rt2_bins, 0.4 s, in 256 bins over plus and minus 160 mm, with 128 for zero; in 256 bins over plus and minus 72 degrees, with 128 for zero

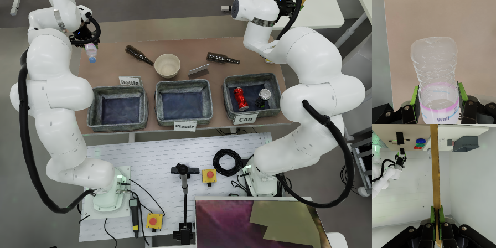R 624 -556 374, 25 -94 -25, 97 26 1, 7. L 665 456 155, 0 0 -100, 17 -99 0, 55. Camera -158 6 1070, 36 -2 -93, -7 -100 0

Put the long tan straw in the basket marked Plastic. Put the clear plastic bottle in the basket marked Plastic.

0 128 128 139 128 128 128 233 128 128 138 128 128 128 208
